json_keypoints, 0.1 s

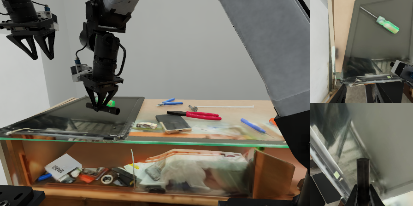R 294 141 69, 8 26 -96, 91 -42 -3, 18. L 312 300 213, 36 0 -93, 2 -100 0, 45. Camera -140 -53 205, 96 7 -27, 7 -100 -1
{"right": {"points": [283.7, 110.2, 184.9, 276.4, 149.0, 70.0, 310.8, 133.0, 68.7]}, "left": {"points": [268.8, 299.5, 325.1, 312.4, 267.3, 213.2, 311.2, 332.4, 213.0]}}

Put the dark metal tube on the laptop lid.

{"right": {"points": [292.8, 111.4, 195.9, 303.7, 150.4, 82.5, 321.2, 140.7, 82.6]}, "left": {"points": [261.8, 299.0, 338.1, 311.0, 265.7, 228.8, 311.0, 331.8, 228.6]}}
